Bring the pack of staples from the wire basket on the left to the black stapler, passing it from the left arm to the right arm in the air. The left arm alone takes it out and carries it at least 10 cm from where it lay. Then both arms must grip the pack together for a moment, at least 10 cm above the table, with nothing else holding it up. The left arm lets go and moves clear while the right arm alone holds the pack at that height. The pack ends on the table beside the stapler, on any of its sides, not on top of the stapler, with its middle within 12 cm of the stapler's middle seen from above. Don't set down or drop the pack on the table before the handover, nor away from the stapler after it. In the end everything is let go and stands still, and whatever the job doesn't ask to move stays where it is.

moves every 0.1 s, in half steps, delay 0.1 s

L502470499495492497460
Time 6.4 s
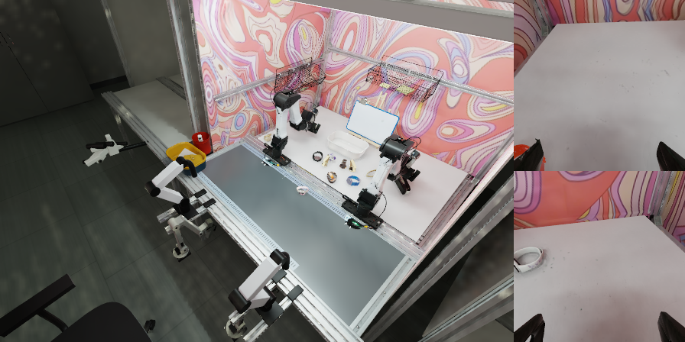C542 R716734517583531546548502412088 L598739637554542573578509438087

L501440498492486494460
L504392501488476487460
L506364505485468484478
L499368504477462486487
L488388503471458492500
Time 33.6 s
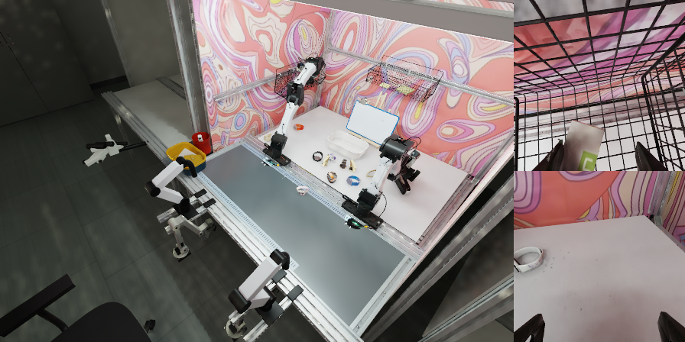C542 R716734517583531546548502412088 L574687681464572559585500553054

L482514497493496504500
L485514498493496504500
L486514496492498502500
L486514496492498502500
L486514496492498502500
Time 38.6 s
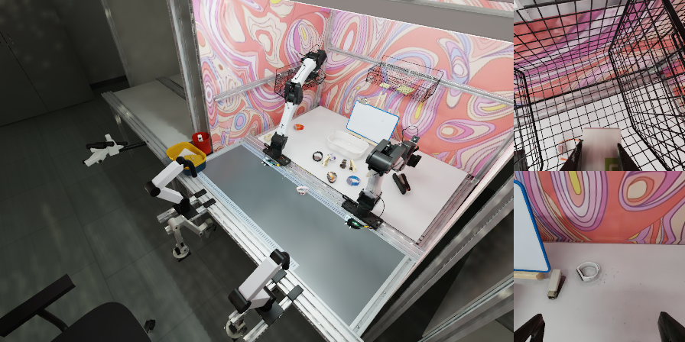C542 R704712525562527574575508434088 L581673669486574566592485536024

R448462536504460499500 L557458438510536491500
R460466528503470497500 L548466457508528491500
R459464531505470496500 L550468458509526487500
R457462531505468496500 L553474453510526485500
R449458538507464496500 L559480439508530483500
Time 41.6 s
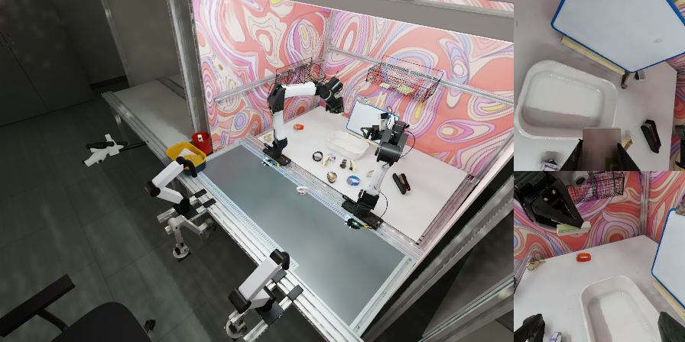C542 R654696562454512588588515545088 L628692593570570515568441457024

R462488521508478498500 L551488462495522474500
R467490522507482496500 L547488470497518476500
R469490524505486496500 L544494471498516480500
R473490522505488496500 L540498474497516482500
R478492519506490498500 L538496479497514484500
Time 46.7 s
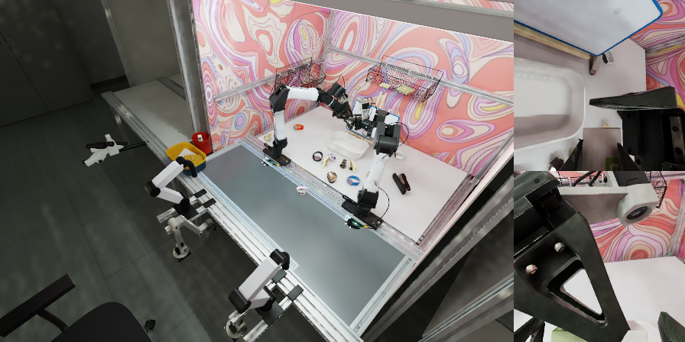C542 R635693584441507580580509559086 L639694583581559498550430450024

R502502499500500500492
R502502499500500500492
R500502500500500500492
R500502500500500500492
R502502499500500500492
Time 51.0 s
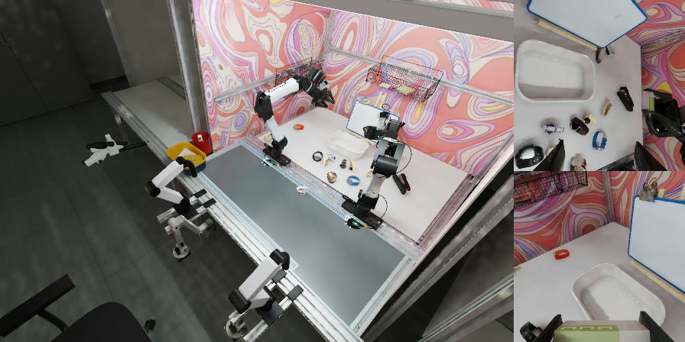C542 R656694551488527596598520507057 L607676588581559497550429450053

R563562430464556511500
R561564430464556511500
R560564428464556511500
R560568426464556511500
R559568424463558509500
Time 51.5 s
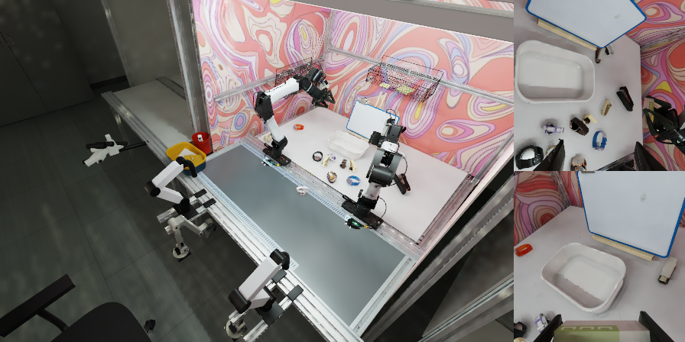C542 R665700540512541590594523477057 L607676588581559497549429450053

R557570423465558508500
R556570421465558508500
R554572422465558508500
R552572422465558508500
R550574423466558506500
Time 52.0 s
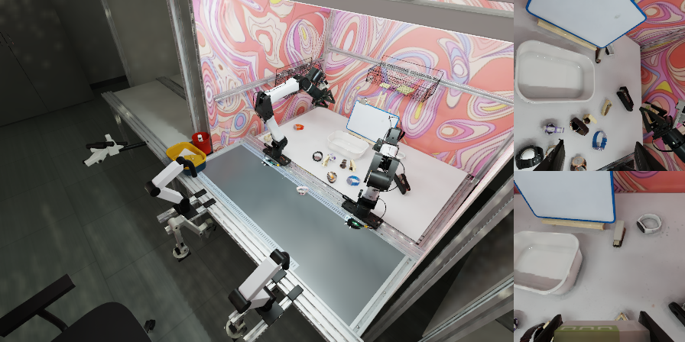C542 R673710528536557574581520445057 L607676588581559497549429450053

R548576421466558506500
R547578424466558506500
R545580426466558506500
R542584429466558506500
R537584433466558504500
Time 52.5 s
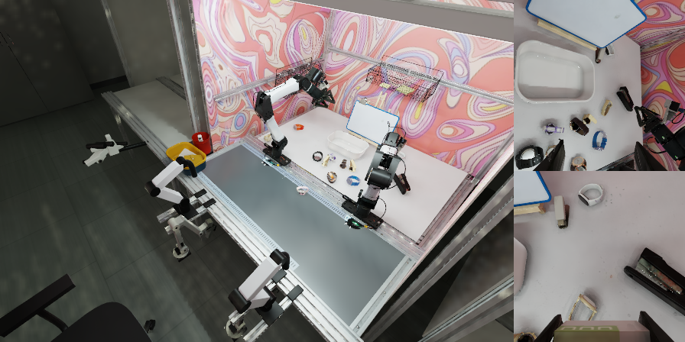C542 R681724515554571545555511417057 L607676588581559497549429450053

R532586439471546502500
R527584444479534498500
R524570453484524496500
R525554470492516494500
R525538484498510492500
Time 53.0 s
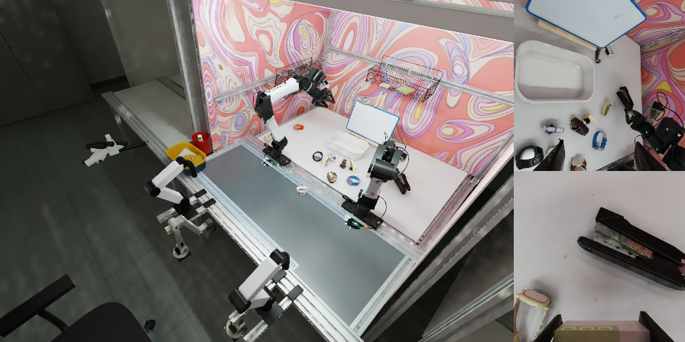C542 R684740506558577525539501408057 L607676588581559497549429450053

R520534490500506492500
R517530493498504492500
R515526496496502495500
R513520496496502495500
R511520495494502495500
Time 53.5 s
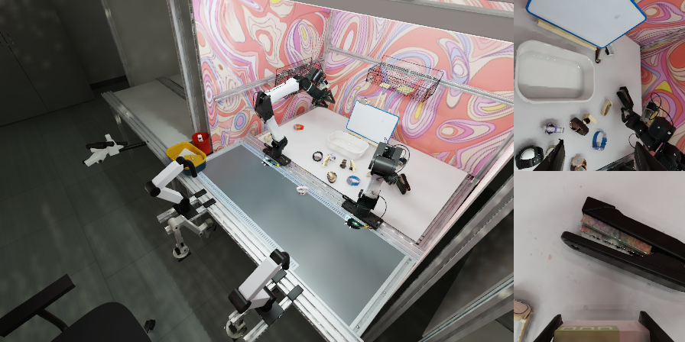C542 R685746505560576526537502407057 L607676588581559497549429450053

R507522494494500495500
R507526494493502498500
R508524491493502498500
R508518493493502498500
R507512494493502498500
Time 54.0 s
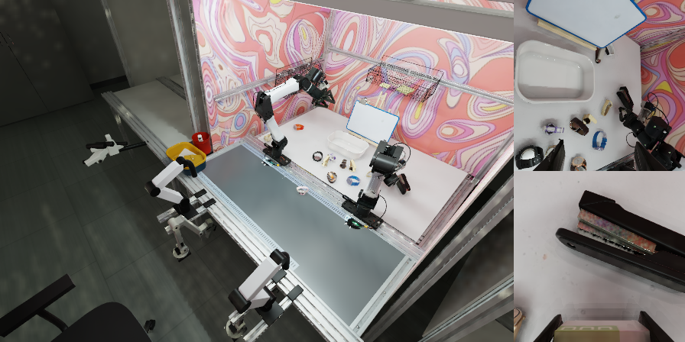C542 R686749505560576526537502407057 L607676588581559497549429450053

R506508492493500498500
R504510493493500498500
R504510491491500498500
R504510491491500498500
R504508491491502498500
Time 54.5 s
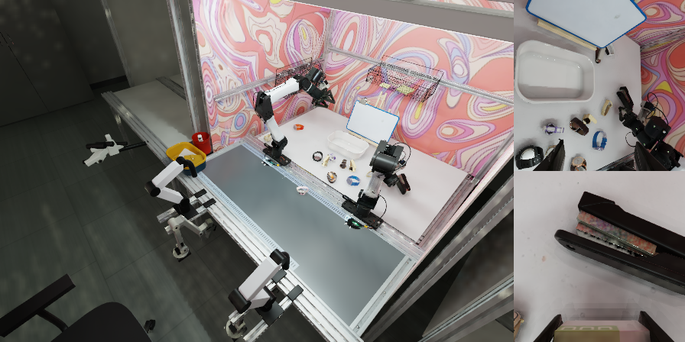C542 R686750505560575526537502407057 L607676588581559497549429450053

R504504493493502498500
R503500495
R503498497
hold
hold
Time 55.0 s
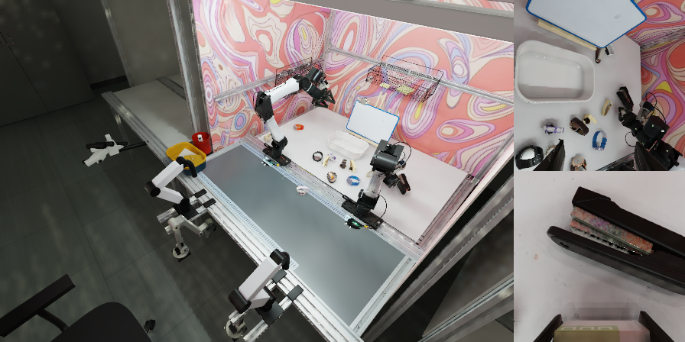C542 R687750504561575524537499407057 L607676588581559497549429450053

hold
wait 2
R500506500
R501510502
R501510502
R501510504
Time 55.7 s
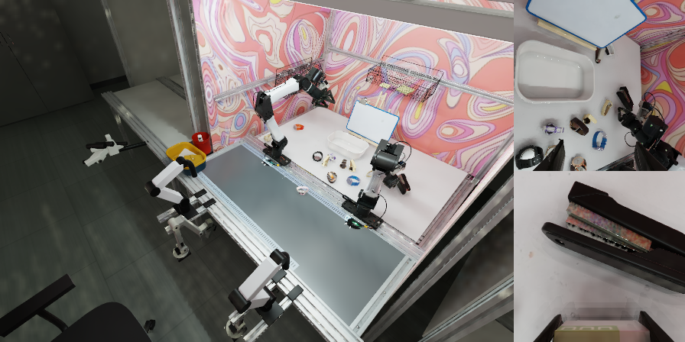C542 R686752504561577522536498407057 L607676588581559497549429450053

R501512504
R501512502
R498516501
R500516500
R500514500
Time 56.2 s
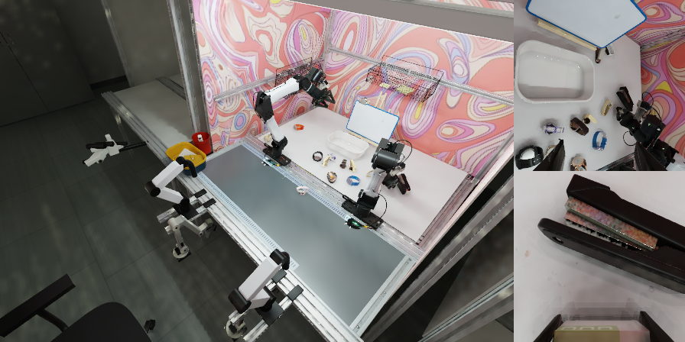C542 R687754504561576522536498407057 L607676588581559497549429450053

R500516500
R498516501
R498514501
R498514501
R495522497
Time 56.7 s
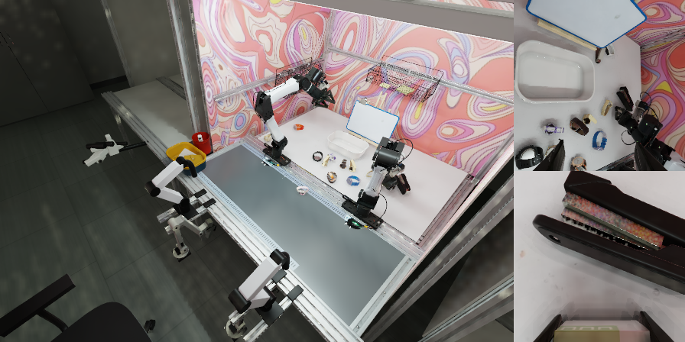C542 R687755504562575522536498407057 L607676588581559497549429450053

R500500500500500500500
R500500500500500500500
hold
hold
R498500499501500502517
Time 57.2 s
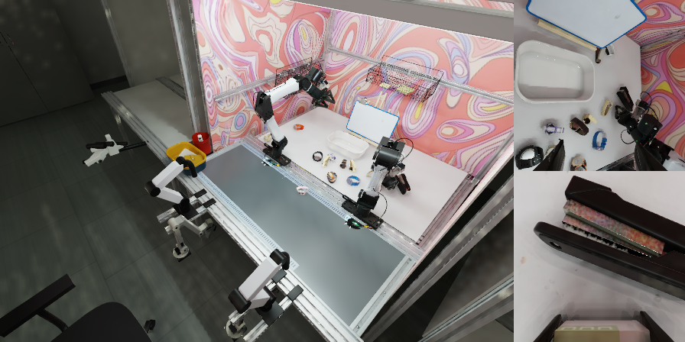C542 R688755505563574523536498407057 L607676588581559497549429450053

R498500499501500502517
R498500499501500502511
hold
hold
hold
hold
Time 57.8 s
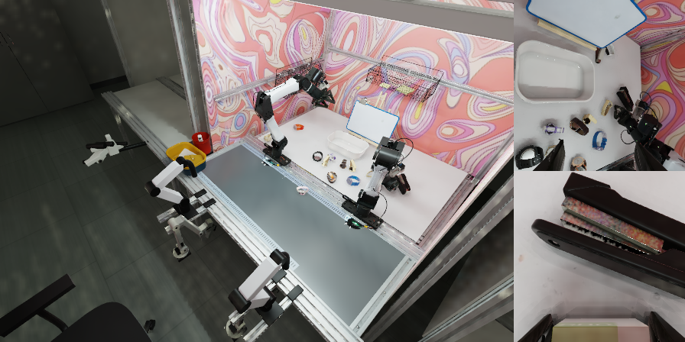C542 R688756505563574522536498407073 L607676588581559497549429450053

hold
R495486504
R492472502
R489450499
R487434500
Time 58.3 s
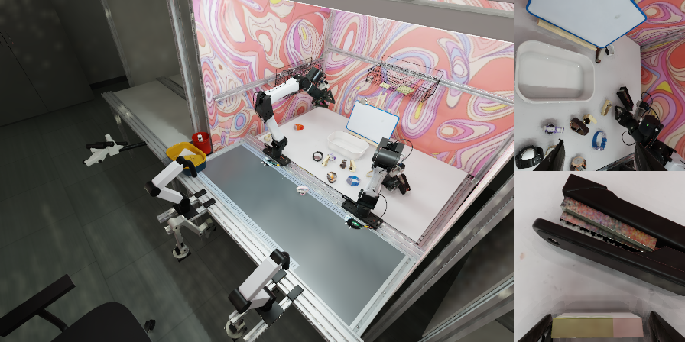C542 R687753504563575522535498407073 L607676588581559497549429450053

R482420497
R479416492
R477422486492502502500
R477430480488502503500
R483462478487502504500
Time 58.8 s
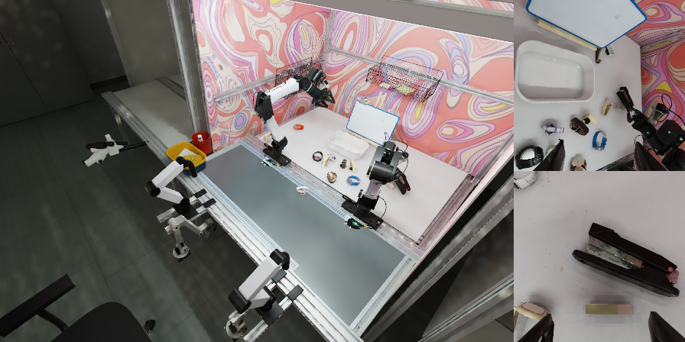C542 R685735506564572527537502407073 L607676588581559497549429450053

R489488478488504503500
R495506483490504503500
R497506490494504500500
R501500496
hold
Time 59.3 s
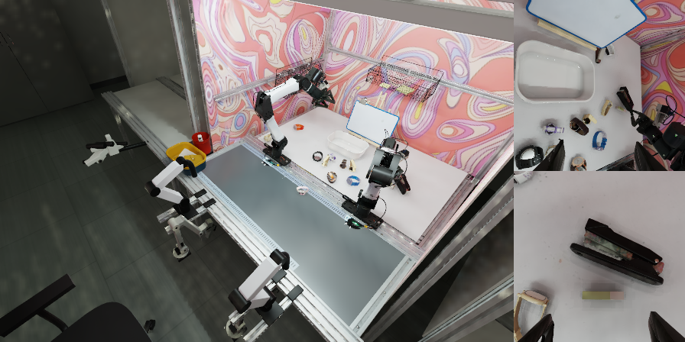C542 R683732503562575524537499407073 L607676588581559497549429450053

R504498499
R504498501
hold
hold
hold
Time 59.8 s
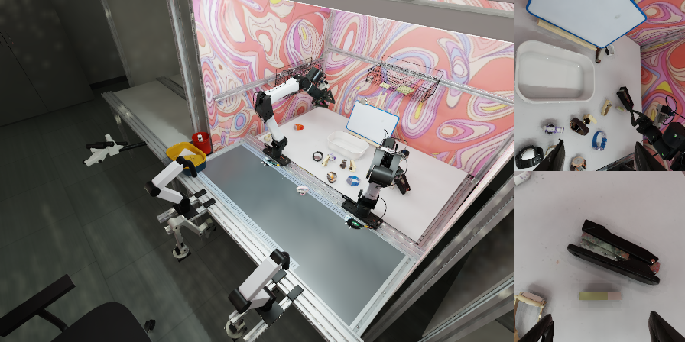C542 R683732503563574522535498406073 L607676588581559497549429450053

hold
R501498504
R501498504
R501496504
R501496504
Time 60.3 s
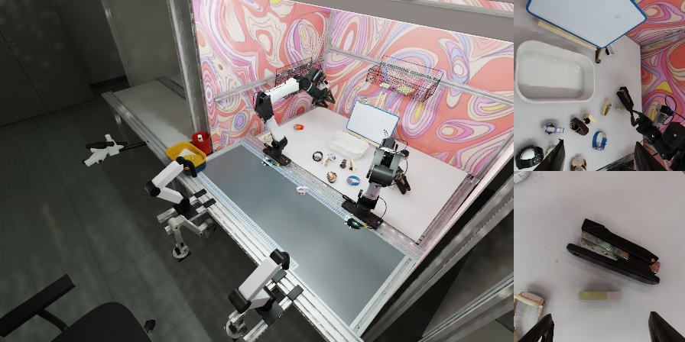C542 R683732503563574522535497406073 L607676588581559497549429450053

R501496504
hold
hold
hold
hold
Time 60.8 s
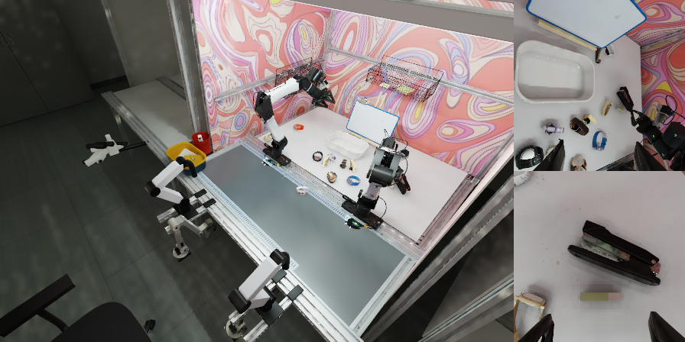C542 R683731503563574522535498406073 L607676588581559497549429450053

hold
hold
hold
hold
hold
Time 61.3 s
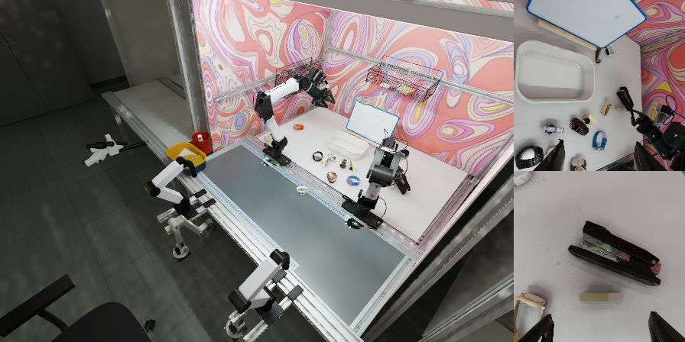C542 R683731503563574522535498406073 L607676588581559497549429450053

done
